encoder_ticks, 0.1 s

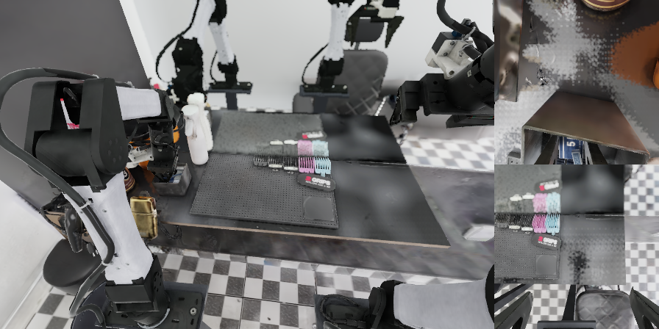R joints -13 77 98 -84 -5 -10, 275 -277 307, 47 -1 -88, -2 -100 0, 92. L joints 7 110 79 -64 -12 -93, 323 303 53, -11 21 -97, 98 16 -8, 23. Camera -79 -4 559, 68 10 -73, 9 -99 -5
1898,2923,3163,1096,1988,1931,92,2122,3304,2946,1319,1906,995,23

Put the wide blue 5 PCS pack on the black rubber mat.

1898,2923,3163,1096,1988,1931,92,2121,3239,2944,1322,1908,994,13
